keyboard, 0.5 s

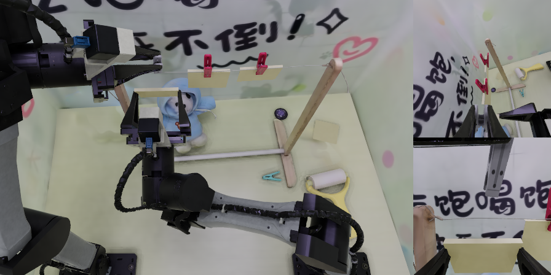R -89 459 289, -3 -31 95, 100 3 4, 77. L -79 348 281, 93 27 27, 12 46 -88, 15. Camera 872, 0 91 41, 100 0 0

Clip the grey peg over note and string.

R> d1 r7 w26 i4 x5 L> a3 f14 w9 x5
